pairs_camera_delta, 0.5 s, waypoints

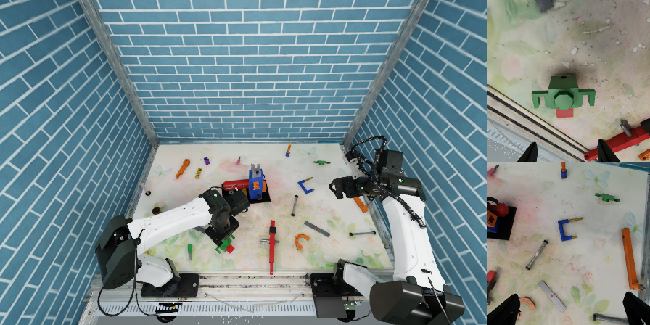R 361 78 719, -14 6 99, 97 -18 15, 94. L -71 273 740, 3 64 77, 68 -58 46, 52. Camera 861, -1 -64 -77

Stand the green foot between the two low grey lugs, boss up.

L: position x=-5 y=+40 z=+45 rotation rx=-0.1 ry=-1.1 rz=+0.3 grip=-1
